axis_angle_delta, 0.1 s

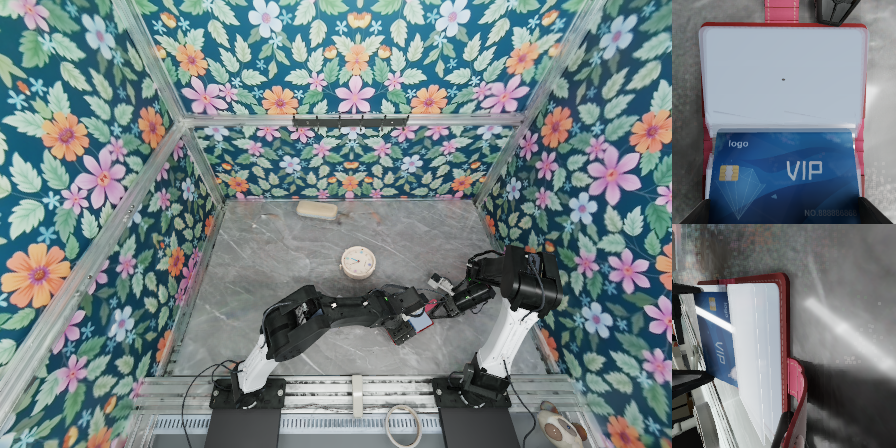R 217 -258 11, -21 78 -60, 26 -54 -80, 0. L 187 -133 30, 18 -35 -92, -89 -46 0, 84. Camera -110 62 911, 62 0 -78, 0 -100 0

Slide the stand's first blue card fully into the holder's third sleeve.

right position: 0.0 0.0 0.0; rotation: 0.05 0.87 -0.50 0.1
left position: 0.1 -0.2 0.2; rotation: -0.86 -0.35 -0.36 0.5; gripper: 6.4
